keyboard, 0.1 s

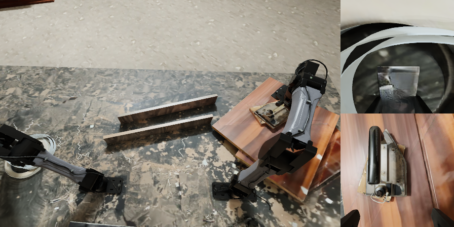R 521 650 424, 42 88 21, 51 -3 -86, 90. L -714 882 272, 1 100 -1, 79 0 61, 40. Camera 897, 0 86 51, 100 0 0

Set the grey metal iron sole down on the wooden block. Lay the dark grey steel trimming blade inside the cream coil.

R> a2 r2 s2 L> x40
